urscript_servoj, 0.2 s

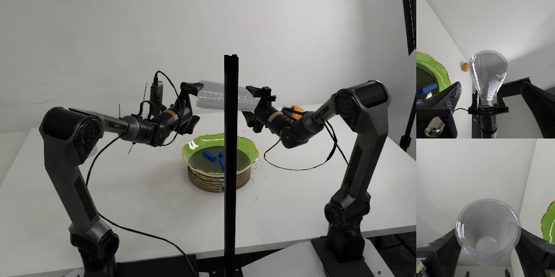R joints 21 85 -32 1 -54 97, 391 -145 258, 93 36 10, 5 15 -99, 71. L joints -38 83 -44 1 -33 -82, 352 20 283, 78 -62 -3, -8 -14 99, 99. Camera -665 126 747, 86 -12 -50, -15 -99 -2
servoj([0.3674, 1.4899, -0.5559, 0.0148, -0.9512, 1.6910]) # right
rq_move(74) # right
servoj([-0.6685, 1.4438, -0.7720, 0.0141, -0.5808, -1.4307]) # left
rq_move(1) # left

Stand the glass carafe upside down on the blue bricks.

rq_move(113) # right
servoj([-0.6621, 1.5551, -0.8870, 0.0368, -0.5726, -1.4453]) # left
rq_move(0) # left
